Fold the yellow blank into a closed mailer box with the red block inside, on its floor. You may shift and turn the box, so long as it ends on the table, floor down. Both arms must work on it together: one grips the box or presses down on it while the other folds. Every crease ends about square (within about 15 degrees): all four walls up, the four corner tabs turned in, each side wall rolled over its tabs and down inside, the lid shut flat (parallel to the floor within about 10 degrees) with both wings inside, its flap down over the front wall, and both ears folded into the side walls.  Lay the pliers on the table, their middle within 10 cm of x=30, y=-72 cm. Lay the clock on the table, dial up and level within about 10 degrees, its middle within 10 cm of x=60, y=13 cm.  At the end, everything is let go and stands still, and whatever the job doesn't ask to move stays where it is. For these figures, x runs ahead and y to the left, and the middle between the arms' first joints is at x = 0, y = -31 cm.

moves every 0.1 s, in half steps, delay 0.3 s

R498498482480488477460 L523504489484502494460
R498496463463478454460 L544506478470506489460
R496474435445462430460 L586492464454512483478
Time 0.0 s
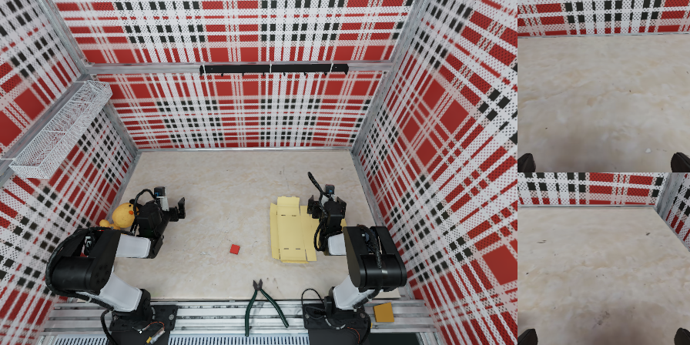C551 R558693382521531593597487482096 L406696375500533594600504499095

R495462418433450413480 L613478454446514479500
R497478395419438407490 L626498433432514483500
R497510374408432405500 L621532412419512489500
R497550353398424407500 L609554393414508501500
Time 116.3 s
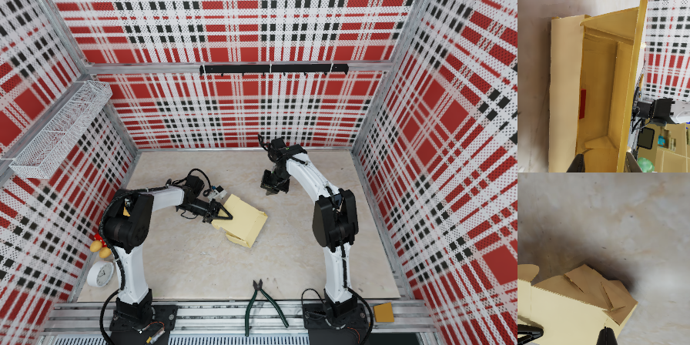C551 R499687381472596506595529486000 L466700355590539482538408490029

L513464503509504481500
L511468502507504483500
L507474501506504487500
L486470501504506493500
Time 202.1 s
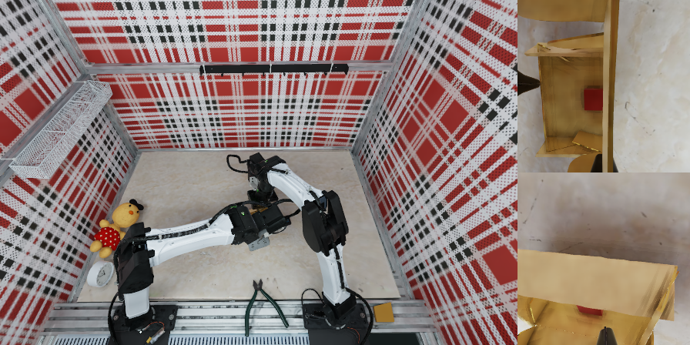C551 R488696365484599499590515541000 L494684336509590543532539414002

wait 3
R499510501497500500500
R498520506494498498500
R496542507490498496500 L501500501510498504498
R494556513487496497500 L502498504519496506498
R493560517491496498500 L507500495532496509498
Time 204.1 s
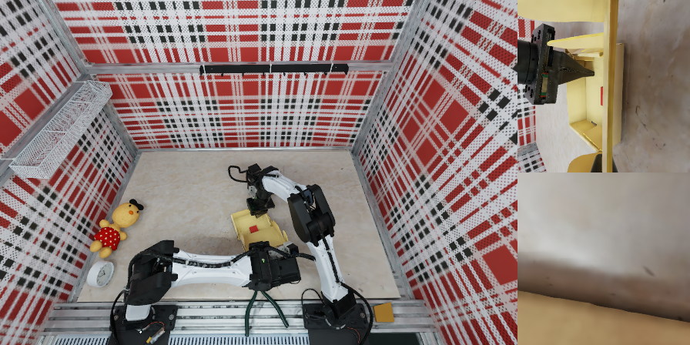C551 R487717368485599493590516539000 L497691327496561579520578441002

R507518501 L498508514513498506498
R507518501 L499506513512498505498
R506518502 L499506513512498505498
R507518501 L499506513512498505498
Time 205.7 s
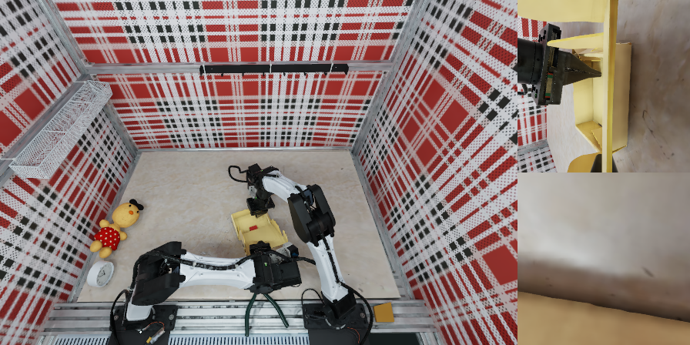C551 R487717369485599493590517539000 L496693329494556583518582446002

R507518501 L502496494
R507518501 L502498491501498501498
R506518500 L504500490504500501498
R503496500501500499500 L503502487
R499474499503500503500 L502504486506502502498
R489456488499502501500 L502502486
R479436479496504502500 L501502490
R462436464496512510500 L501502490
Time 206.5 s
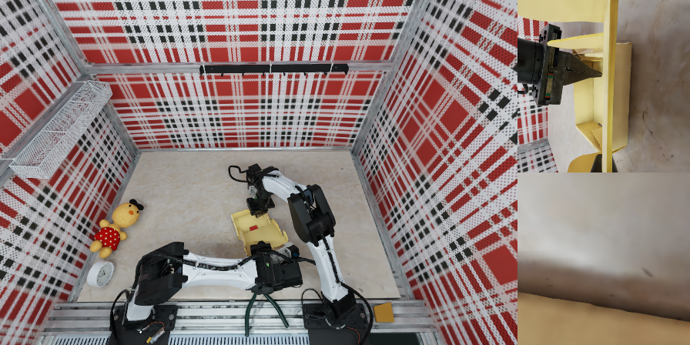C551 R487717369485599493590517539000 L497693329493554584519583448002

R446444455500520518500 L501506487
R442460435498522520500 L503508484494502500498
R439468433498522520500 L502510486494502500498
R440482450501516514500 L503508487494502500498
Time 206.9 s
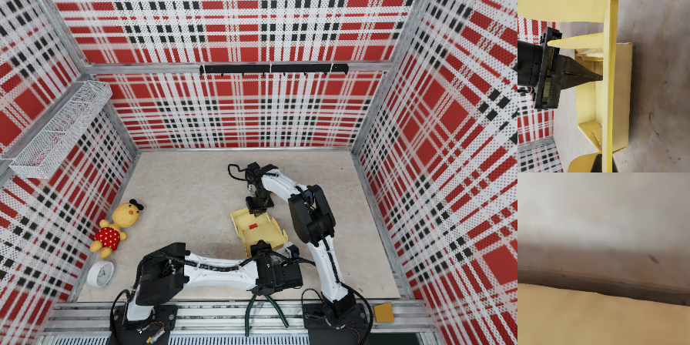C551 R484713366483598491592519533000 L497692330492551586518585451002

R441496461500510508500 L502508491494502500498
R448494478503504505500 L500506494
R455490484503500505500 L500506497
R465490491 L500504497
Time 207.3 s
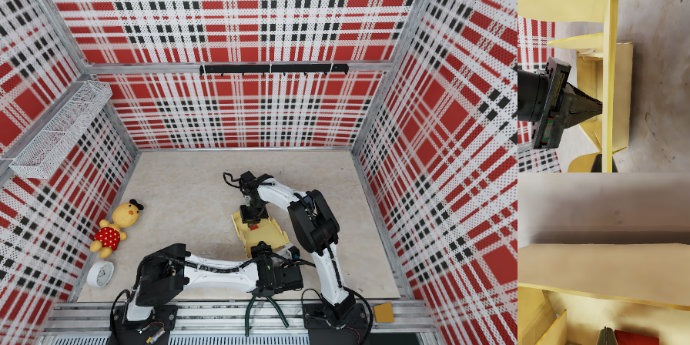C551 R477713355479597488594524525000 L497693328493551585519585451002

R473492495 L500504497
R476492497
R479492500
R482492500
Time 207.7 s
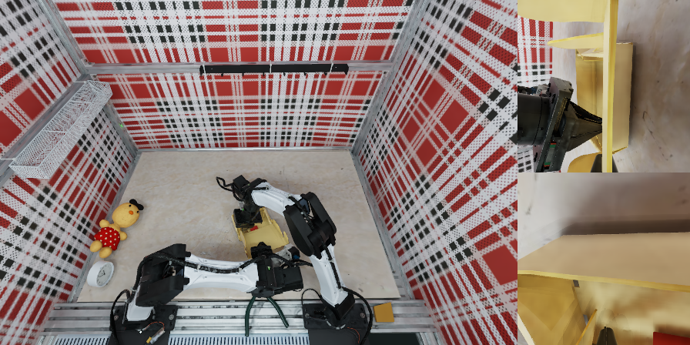C551 R472713352478597488594524525000 L497693328493553585518584449002

R486490501
R496480507506496502500
R506468511506494502500
R527442524508492500500
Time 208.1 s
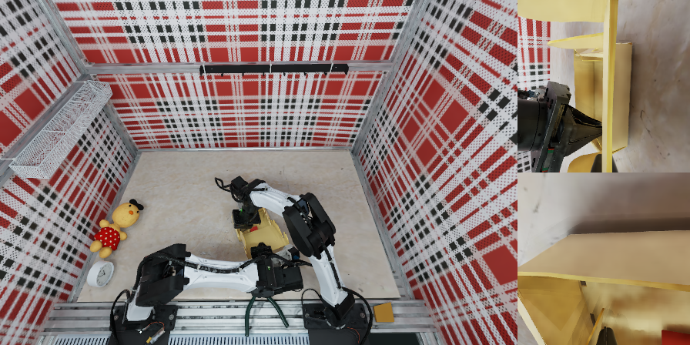C551 R472713352478597489594525524000 L497693328493553584518584449002

R544414534511490497500
R584414559523484483500
R616424571534478468500
R623446564537474461500
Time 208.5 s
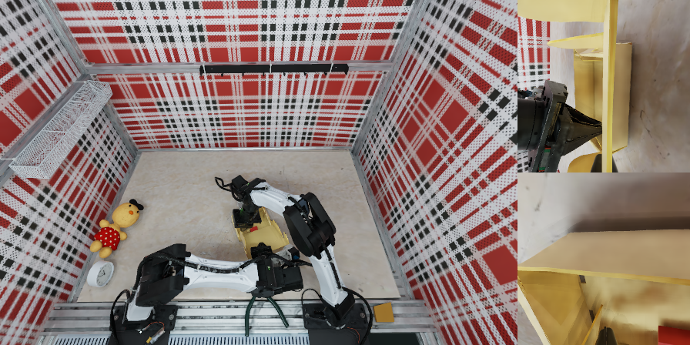C551 R474710354478597488594524526000 L497693328493553584518584449002

R612462557539474459500
R580474539528478469500
R559484523520484475500
R538484515513490485500
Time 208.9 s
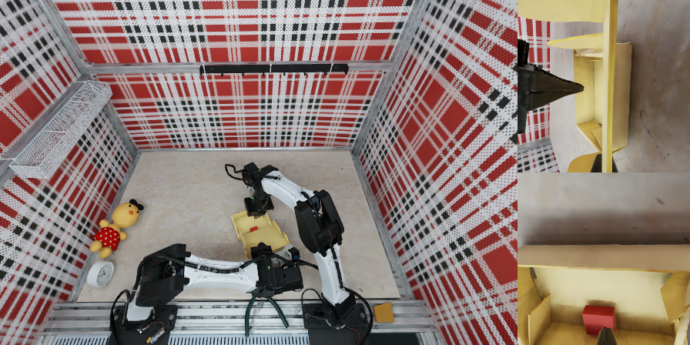C551 R491705365493600501593506535000 L497693328493553584518584449002

R525484508509492490500
R515478508510494495500
R509478505508496497500
R509478505508496497500
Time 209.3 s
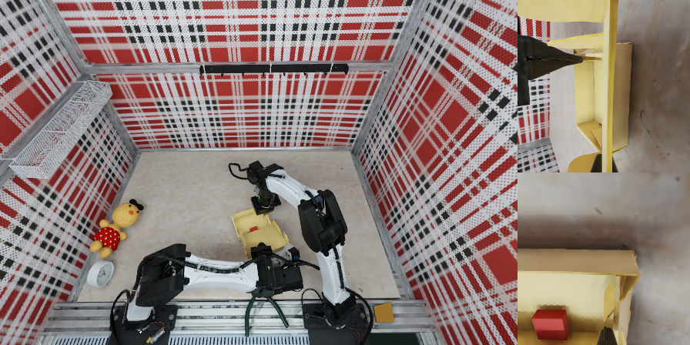C551 R496706366500600505592498539000 L497693328493553584518584449002

R509478505508496497500
R507478504507496498500
R504482501506498500500
R503490500
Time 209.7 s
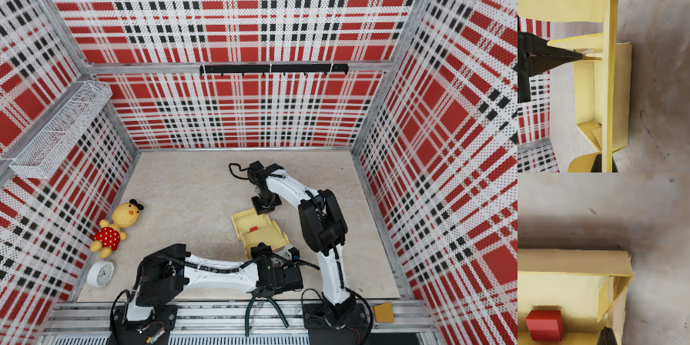C551 R496706367501600506592496540000 L497693328493553584518584449002

hold
R501504499
R500504497
R500504497
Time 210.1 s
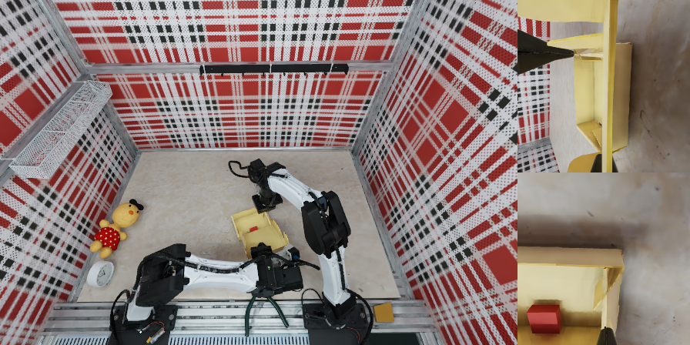C551 R497703367501600509591495541000 L497693328493553584518584449002

R500504497
R500504497
R500504497
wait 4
R499500507500500500540
R499498513501500501540
R500504518501500501535
R500512524501500501511
R496524526503500503506
R493536523
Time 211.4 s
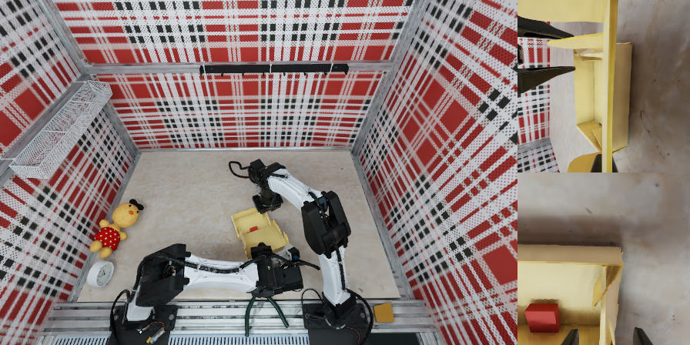C551 R497703367502600509591495541044 L497693328493553584518584449002

R491548519
R495558514
R499560507499498499500
R502554507
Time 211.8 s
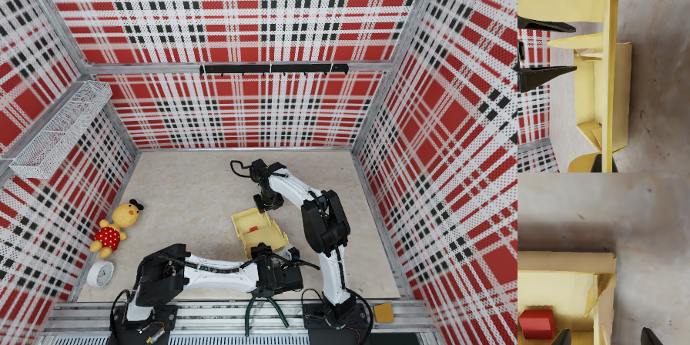C551 R498705369501600509592495540050 L497693328493553584518584449002

R500538508
R499526510
R497518513
R496516510
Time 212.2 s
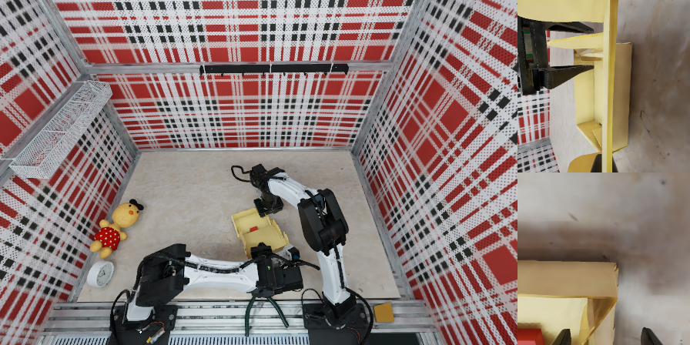C551 R499712367502600508591495540050 L497693328493553584518584449002

R498516509
R498516509
R499514507
R500510503
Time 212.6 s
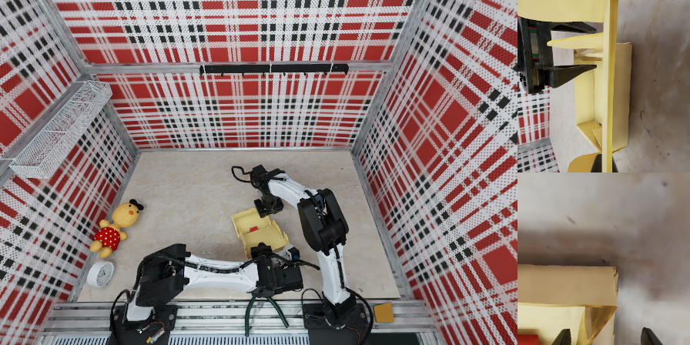C551 R498712368502600509591495540050 L497693328493553584518584449002

R500504503
hold
hold
hold
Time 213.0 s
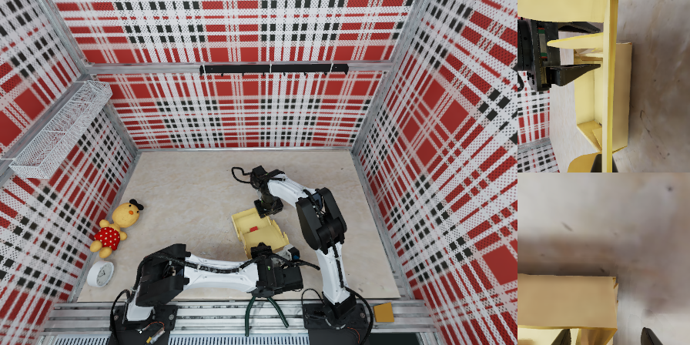C551 R498714369502600508591495541050 L497693328493553584518584449002

hold
R501500499499502501460
R503500500499506501460
R506500500499504501477
R507500501
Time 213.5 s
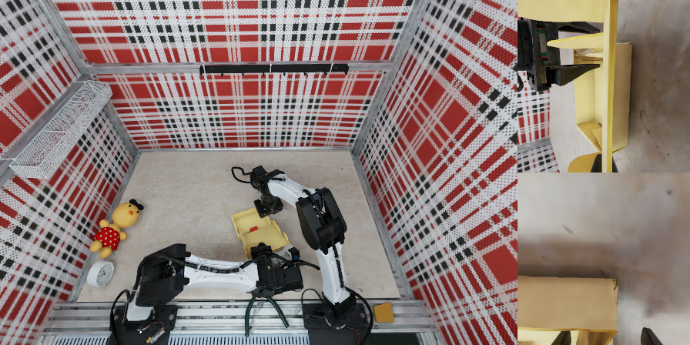C551 R498714369502600509591495541032 L497693328493553584518584449002

R507500501
R504500498
hold
hold
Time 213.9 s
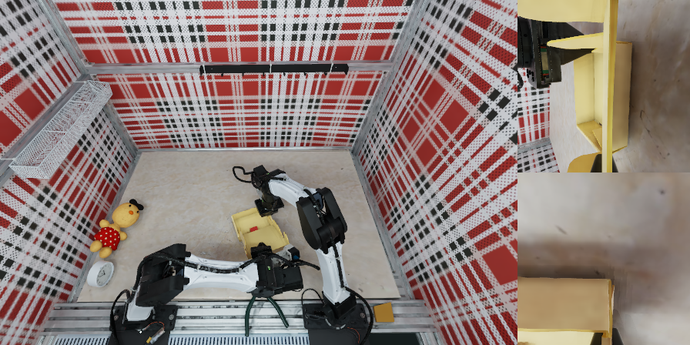C551 R499714370502600508592495540007 L497693328493553584518584449002

hold
hold
R500494497499502501528
R499490499499502501528
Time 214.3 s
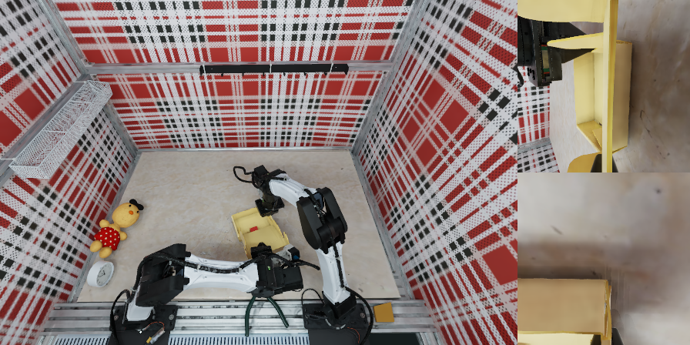C551 R499715370502600508592495540007 L497693328493553584518584449002

R499488486491502498515
R499488475484502494500
R502486464475500492500
R505490459467500489500
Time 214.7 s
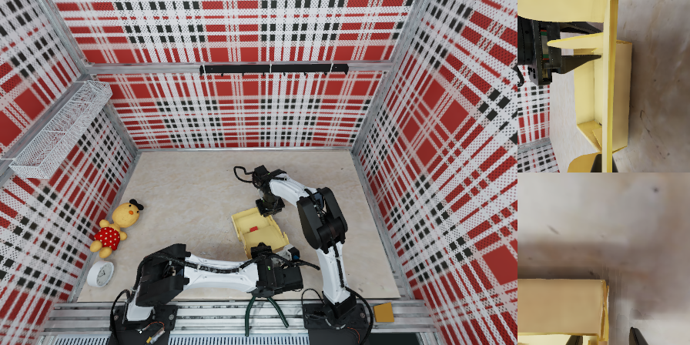C551 R500715369502600508592495539034 L497693328493553584518584449002

R508502461470500489500
R508508467474500490500
R505506473483500495500
R499498483489500498500
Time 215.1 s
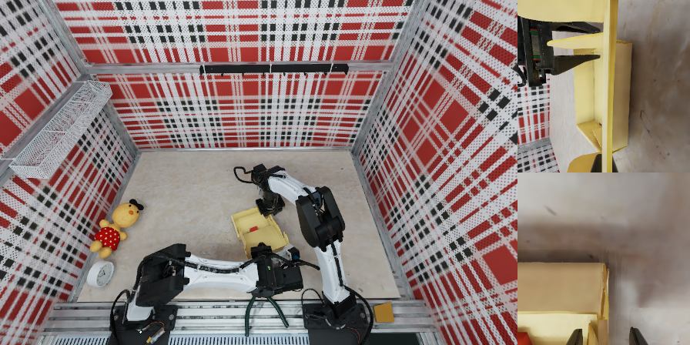C551 R501714367506600498592495539034 L497693328493553584518584449002

R497494489493500499500
R497494492
R495496493
R494496495
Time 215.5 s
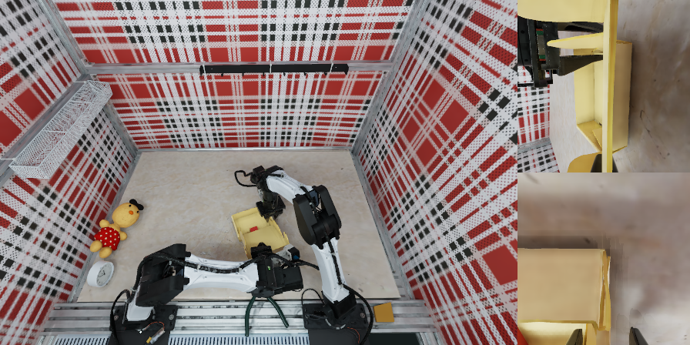C551 R502715364509599492592495540034 L497693328493553584518584449002

R496496496
R497498495
R500500494
hold
